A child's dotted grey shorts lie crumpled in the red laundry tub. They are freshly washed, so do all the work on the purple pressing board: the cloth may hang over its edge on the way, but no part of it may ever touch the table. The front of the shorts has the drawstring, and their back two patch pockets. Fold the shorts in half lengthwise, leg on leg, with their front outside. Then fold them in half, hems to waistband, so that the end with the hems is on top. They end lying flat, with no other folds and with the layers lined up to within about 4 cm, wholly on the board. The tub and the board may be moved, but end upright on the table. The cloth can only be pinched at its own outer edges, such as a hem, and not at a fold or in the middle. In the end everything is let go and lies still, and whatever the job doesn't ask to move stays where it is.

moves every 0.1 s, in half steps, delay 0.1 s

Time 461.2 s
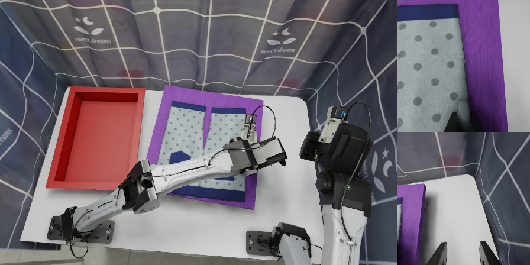C566 R583669325518566573597500476036 L542706334515579560599493486013

L505510491496502503489
L511510484496504501489
L516510485497504496490
L516510485497504496490
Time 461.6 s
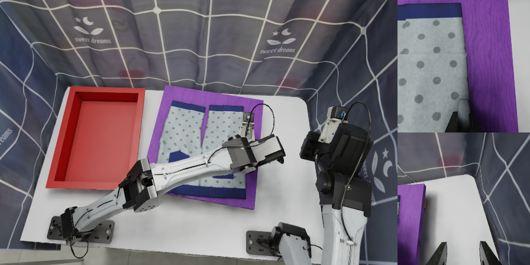C566 R583669325518566573597500476036 L540706335512579560599494487012

L510510488
L504510489
L504510489
L505510491
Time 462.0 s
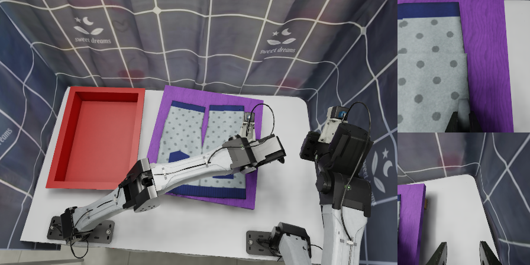C566 R583669325518566573597500476036 L541706335514579560599493487012

L503510493
L501508496
L500508498
L500508498
L500508498
L500508498
L498508498
L498506498
